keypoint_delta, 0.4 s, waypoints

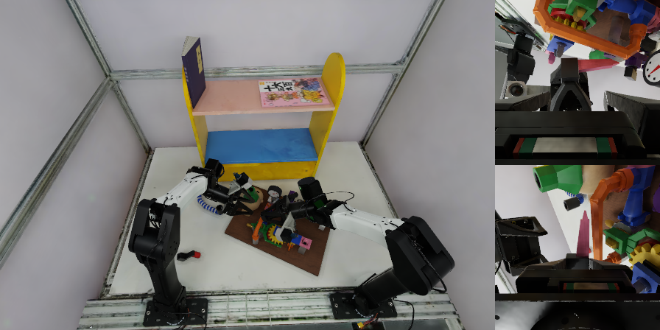R 59 735 384, -91 42 3, 39 86 -33, 30. L -1 707 409, 90 40 -20, 11 23 97, 53. Camera 877, -1 76 65, 100 2 0

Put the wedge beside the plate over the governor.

R499498504503502489491480499 L500504495504495494500484488
